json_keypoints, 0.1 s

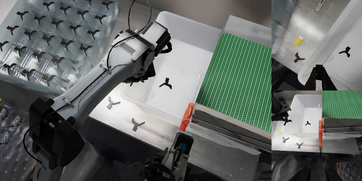R 241 -54 248, 76 0 -65, 1 -100 1, 29. L 455 131 140, 23 16 -96, 57 -82 0, 13. Camera 151 0 781, 36 15 -92, 38 -93 0
{"right": {"points": [149.9, -53.5, 327.0, 240.5, -29.5, 248.1, 240.7, -78.6, 248.7]}, "left": {"points": [427.9, 111.0, 255.3, 464.9, 117.1, 140.1, 446.1, 144.2, 140.2]}}

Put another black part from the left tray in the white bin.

{"right": {"points": [149.9, -53.7, 327.0, 240.4, -28.9, 248.1, 240.8, -79.1, 248.7]}, "left": {"points": [437.8, 81.6, 259.0, 474.8, 84.0, 144.1, 462.3, 107.6, 143.7]}}
